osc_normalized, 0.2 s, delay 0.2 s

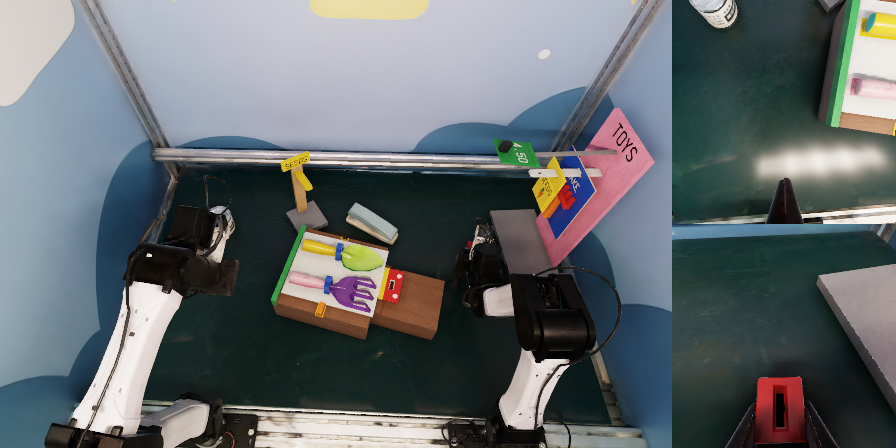R 459 -317 18, 84 -14 -53, -16 -99 0, 28. L 250 274 235, 37 -3 -93, -9 -100 -1, 0. Camera -100 17 963, 56 4 -83, 4 -100 -1

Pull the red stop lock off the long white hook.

[-0.002, 0.004, 0.001, 0.000, 0.000, 0.000, 0.65, 0.000, 0.000, 0.000, 0.000, 0.000, 0.000, 1.00]
